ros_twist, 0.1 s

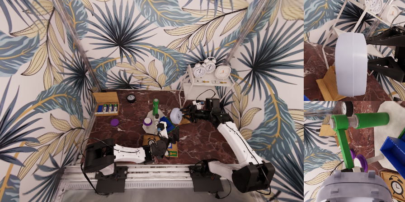R 302 -157 260, 43 75 -50, -26 -43 -87, 45. L 209 -75 245, 86 -51 0, -44 -74 51, 73. Camera -94 68 887, 62 -3 -79, -1 -100 3

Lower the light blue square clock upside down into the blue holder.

right_twist: {linear: {x: 0.000, y: 0.000, z: 0.000}, angular: {x: 0.00, y: 0.00, z: 0.00}}
right_gripper: {position: 0.033}
left_twist: {linear: {x: 0.000, y: 0.000, z: 0.000}, angular: {x: 0.00, y: 0.00, z: 0.00}}
left_gripper: {position: 0.073}
